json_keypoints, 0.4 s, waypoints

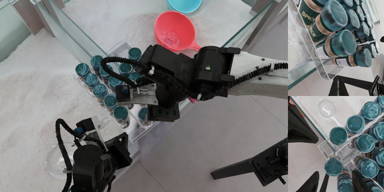R 274 2 149, 17 42 -89, 92 -39 0, 54. L 249 86 91, 50 -66 -56, -20 -71 67, 2. Camera 101 103 771, 31 -16 -94, -47 -88 0
{"right": {"points": [253.2, -47.9, 255.8, 240.0, 16.6, 148.9, 308.0, -12.3, 148.6]}, "left": {"points": [189.5, 165.2, 157.4, 247.3, 77.8, 98.0, 251.6, 93.5, 83.2]}}

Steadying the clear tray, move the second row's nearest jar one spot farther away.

{"right": {"points": [251.6, -44.4, 220.2, 238.6, 20.5, 113.7, 305.9, -7.5, 113.3]}, "left": {"points": [198.2, 150.2, 115.5, 255.2, 62.5, 55.6, 259.6, 78.4, 40.7]}}
